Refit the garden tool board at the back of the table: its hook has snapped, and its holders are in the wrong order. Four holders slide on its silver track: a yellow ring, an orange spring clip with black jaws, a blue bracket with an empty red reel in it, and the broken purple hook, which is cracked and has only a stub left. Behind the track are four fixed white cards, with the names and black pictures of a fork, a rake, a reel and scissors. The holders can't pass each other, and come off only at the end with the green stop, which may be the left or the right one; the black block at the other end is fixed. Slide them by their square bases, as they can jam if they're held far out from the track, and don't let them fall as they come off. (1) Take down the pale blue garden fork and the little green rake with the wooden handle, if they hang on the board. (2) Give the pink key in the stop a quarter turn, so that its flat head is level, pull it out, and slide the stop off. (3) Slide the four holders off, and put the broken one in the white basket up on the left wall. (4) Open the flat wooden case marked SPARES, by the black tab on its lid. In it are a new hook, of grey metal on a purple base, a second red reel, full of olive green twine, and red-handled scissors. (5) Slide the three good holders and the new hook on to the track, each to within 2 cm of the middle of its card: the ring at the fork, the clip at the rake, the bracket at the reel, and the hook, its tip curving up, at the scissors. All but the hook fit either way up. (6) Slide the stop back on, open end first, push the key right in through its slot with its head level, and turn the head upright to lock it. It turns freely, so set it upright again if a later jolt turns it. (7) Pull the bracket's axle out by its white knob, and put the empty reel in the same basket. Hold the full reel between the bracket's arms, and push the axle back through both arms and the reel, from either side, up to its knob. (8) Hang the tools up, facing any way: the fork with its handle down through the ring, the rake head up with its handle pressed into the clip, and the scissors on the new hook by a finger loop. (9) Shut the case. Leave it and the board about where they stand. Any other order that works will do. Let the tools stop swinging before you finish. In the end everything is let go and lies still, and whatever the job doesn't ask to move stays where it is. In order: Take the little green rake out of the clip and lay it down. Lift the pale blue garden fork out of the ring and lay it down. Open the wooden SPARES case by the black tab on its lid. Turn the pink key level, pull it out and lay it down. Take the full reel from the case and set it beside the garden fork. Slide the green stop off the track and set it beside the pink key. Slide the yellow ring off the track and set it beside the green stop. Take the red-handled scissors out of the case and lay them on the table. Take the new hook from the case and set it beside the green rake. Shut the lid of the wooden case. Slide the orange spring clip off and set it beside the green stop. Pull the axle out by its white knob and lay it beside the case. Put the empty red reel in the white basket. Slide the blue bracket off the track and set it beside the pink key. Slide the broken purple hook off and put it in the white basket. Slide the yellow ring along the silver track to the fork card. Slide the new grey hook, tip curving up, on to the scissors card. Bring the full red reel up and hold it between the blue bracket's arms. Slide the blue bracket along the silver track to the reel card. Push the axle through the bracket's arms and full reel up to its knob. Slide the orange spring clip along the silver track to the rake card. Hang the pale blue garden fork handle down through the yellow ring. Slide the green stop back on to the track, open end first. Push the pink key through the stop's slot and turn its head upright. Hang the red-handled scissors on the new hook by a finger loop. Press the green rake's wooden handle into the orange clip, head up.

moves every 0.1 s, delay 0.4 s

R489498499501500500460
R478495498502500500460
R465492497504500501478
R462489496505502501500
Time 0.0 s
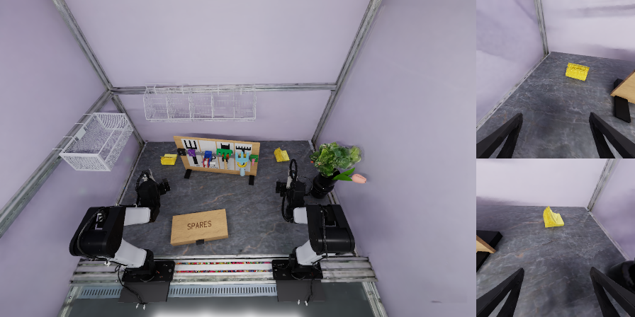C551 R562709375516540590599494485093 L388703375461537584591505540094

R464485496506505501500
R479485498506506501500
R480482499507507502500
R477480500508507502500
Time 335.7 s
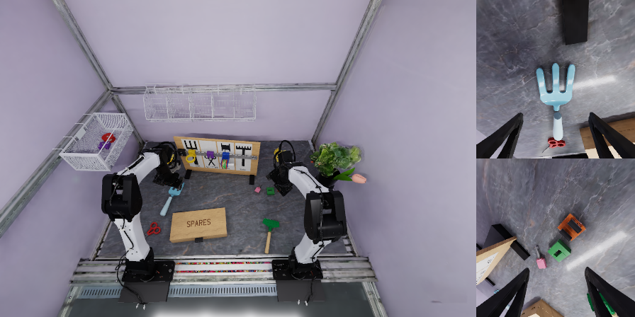C551 R540704369490597522558524422078 L409710369497600500597503475092

R519502500484528496500
R519503498484528496500
R518506497484527496500
R518509496484526496500
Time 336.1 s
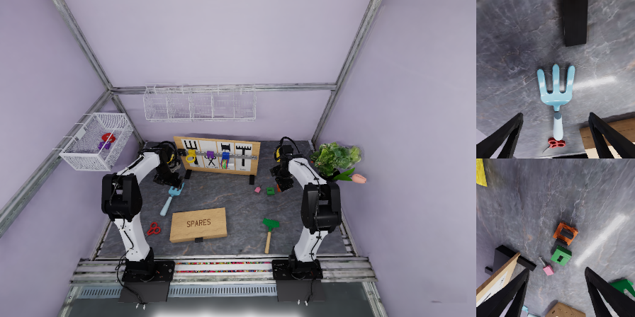C551 R543703374493599514536515408078 L409710369497600500597503475092

R514513493487519496500
R511514492489512496500
R508514490492506496500
R506515493493504496500
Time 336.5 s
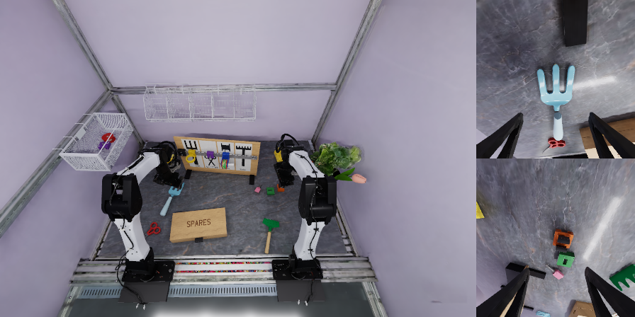C551 R547702379495600505511505401078 L409710369497600500597503475092

R507517494494503496500
R507519494494502496500
R506518493494501496500
R506514494494501496500
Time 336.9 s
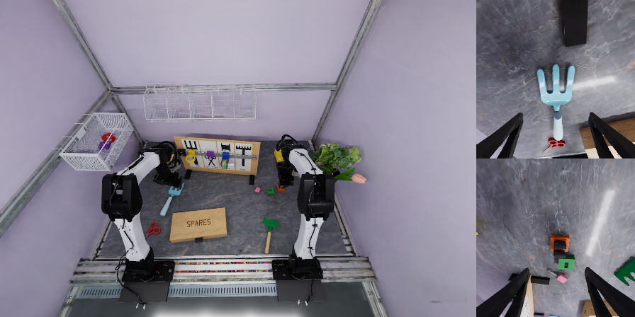C551 R549704379495600500499500400078 L409710369497600500597503475092

R506512495495501496500
R506511495495501496500
R506511495495501496500
R506511494495501496500
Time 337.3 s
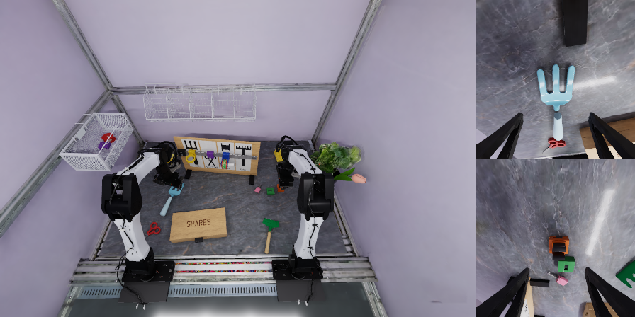C551 R549706379495600499498499400078 L409710369497600500597503475092

R505509494495501497500
R503506495496501498500
R502502496
R501500497
R500499498
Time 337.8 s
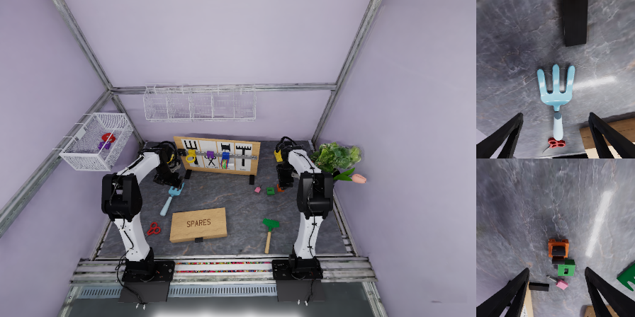C551 R550708379497600497498497400078 L409710369497600500597503475092

hold
hold
hold
R500499501
